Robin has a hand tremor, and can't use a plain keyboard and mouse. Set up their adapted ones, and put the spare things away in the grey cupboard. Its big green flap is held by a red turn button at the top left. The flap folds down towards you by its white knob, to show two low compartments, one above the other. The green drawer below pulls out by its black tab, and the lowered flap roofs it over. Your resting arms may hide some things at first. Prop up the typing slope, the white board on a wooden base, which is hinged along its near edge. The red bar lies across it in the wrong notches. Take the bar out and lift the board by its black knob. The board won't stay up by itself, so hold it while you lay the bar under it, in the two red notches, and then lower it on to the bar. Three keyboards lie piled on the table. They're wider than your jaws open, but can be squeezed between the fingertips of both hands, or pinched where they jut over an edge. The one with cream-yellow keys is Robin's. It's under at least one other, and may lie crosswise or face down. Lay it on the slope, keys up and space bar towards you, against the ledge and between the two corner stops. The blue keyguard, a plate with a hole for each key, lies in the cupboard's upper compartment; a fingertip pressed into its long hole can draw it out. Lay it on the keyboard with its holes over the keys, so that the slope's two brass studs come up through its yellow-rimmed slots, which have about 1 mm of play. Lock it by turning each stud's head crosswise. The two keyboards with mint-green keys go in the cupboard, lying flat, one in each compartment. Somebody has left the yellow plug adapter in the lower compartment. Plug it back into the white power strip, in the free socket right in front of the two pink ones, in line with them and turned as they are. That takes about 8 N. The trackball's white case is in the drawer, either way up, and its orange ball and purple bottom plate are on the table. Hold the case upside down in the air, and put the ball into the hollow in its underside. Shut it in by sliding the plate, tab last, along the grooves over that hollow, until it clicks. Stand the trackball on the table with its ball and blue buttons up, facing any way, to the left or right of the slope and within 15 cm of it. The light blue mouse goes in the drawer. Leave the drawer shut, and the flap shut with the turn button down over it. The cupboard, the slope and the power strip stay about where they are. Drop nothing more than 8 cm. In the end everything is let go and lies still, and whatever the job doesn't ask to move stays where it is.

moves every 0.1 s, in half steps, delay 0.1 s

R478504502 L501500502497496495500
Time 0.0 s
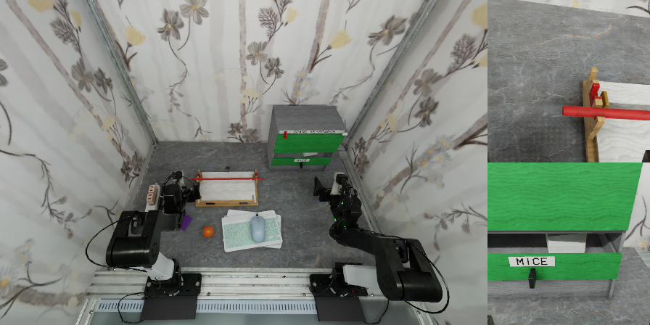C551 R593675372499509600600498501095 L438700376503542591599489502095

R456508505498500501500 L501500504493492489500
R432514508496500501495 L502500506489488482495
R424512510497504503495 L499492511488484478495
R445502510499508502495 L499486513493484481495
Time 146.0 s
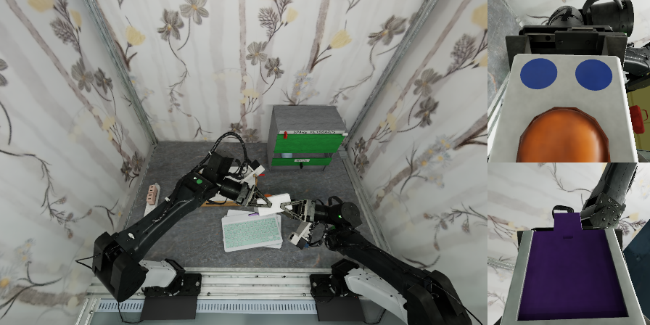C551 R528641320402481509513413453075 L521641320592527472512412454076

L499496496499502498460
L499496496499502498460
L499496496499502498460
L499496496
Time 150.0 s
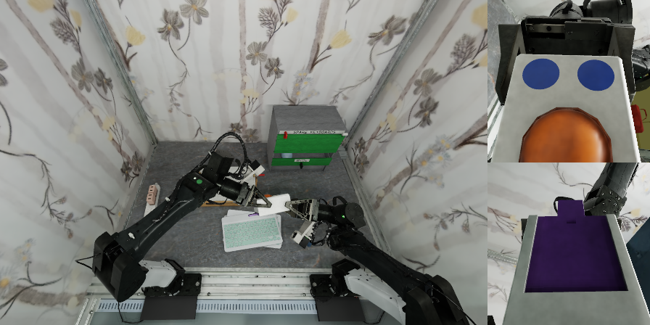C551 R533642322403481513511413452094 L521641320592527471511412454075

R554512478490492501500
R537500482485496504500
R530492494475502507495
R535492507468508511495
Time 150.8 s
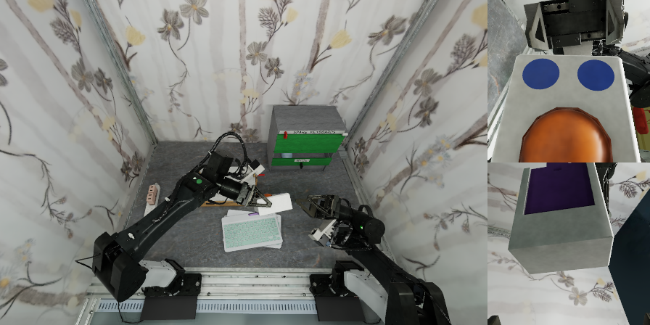C551 R549640326406478527512407465086 L521641321592528474512414450075

R550502555444524529495 L521578579523476523490
R548502556446526531495 L525586588523474525490
R542502549453522527495 L523576581525476522490
R543502553456522528495 L525568580528476520490
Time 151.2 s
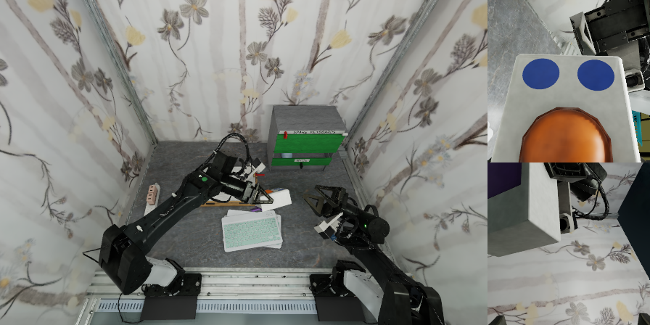C551 R556639333412476541519403483079 L523650330591539486525421444075

R546504558454522529495 L528564584530474519490
R543502555458522528495 L527560580529476517490
R543498555460522529495 L531566585528474520490
R546498558460524529495 L531566587530474519490
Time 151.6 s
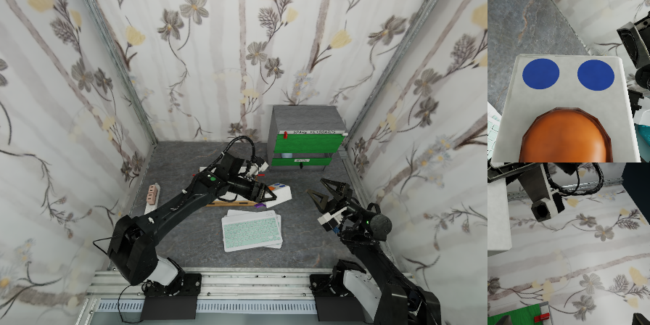C551 R561639339419476553527404497072 L527658338587549500538432438075

R543496553464522528495 L528560584527474518490
R545498554462524529495 L531558587529474517490
R548500556463524531495 L532556591533472516490
R547500552464522530495 L533550586531472515490
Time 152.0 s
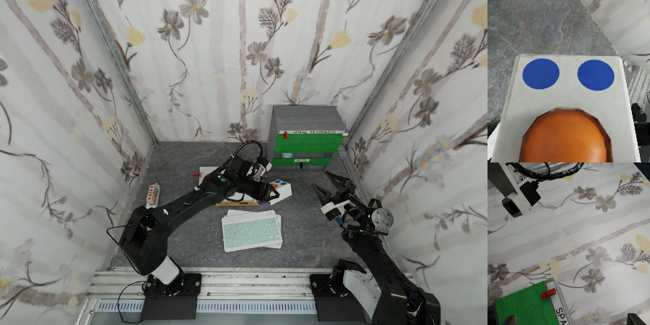C551 R566638345427476564537407508065 L531667347581556514550443435075

R547500554464522530495 L533552586533472516490
R550502555463522532495 L534554590533470516490
R547502552466522530495 L531546587533470514490
R549504553465522532495 L532550591533468516490
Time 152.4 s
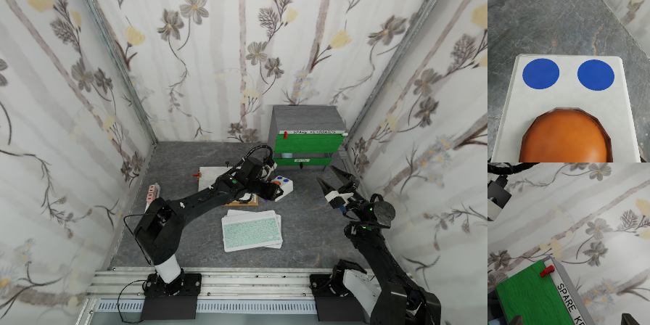C551 R572637352435478573548414516059 L536676356574561529561457434075

R550506555465524532495 L531550593533468516490
R547506552467522531495 L530544589531470515490
R549506551467522531495 L528550590533468516490
R551508553467524533495 L526552590534466518490
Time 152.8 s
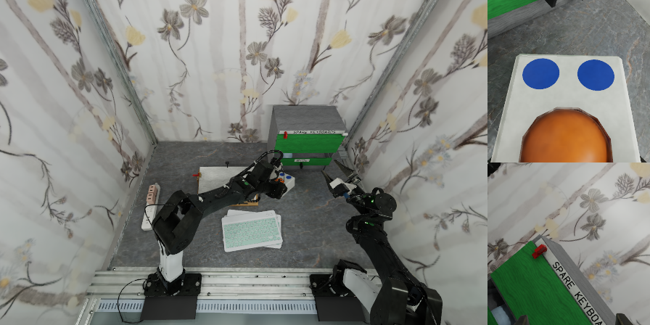C551 R578637359444481581560423523052 L542684366565563543571470436075

R548506549469522531495 L522548585533466516490
R552508557465524534495 L520552586531466517490
R558508561462526537495 L517554587533464516490
R564508570459528542495 L514550585531466517490
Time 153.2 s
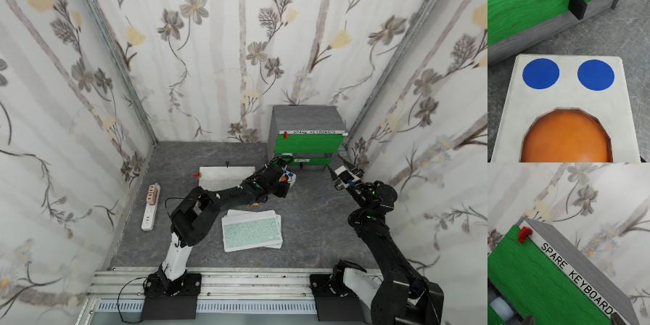C551 R584637366454486588571435526045 L547692375554562557579485441075

R568512571458530544500 L510548576529468515490
R568516571458530544500 L498550556521476511490
R568518571458532544500 L492552539516480506490
R568520571458532544500 L487558528513484503490
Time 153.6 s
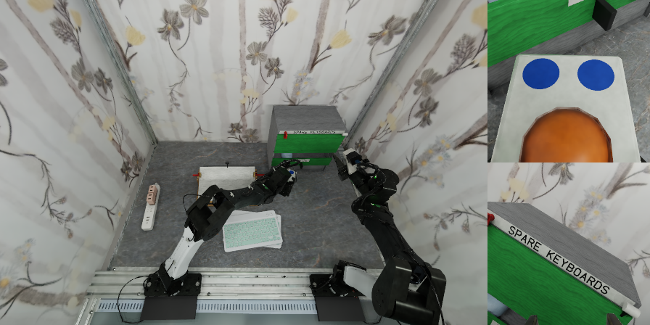C551 R592637378467495594584453527041 L550699383545559567584496447075

R568522571458532546500 L488566524511486501490
R565524568460532544500 L486572518507488502490
R561526560463530541500 L483576513503488505490
R550524547469526533500 L480570509503490505490
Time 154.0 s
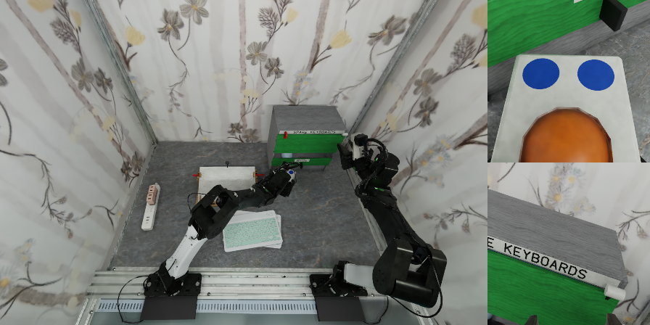C551 R601638389480507598594475521041 L551703385545556569585496448075

R543522536474524527500 L480562509503490505490
R535520530478520525500 L480558509503490505490
R530516527483518521500 L480556509503490505490
R525514524486516518500 L479556508503490505490
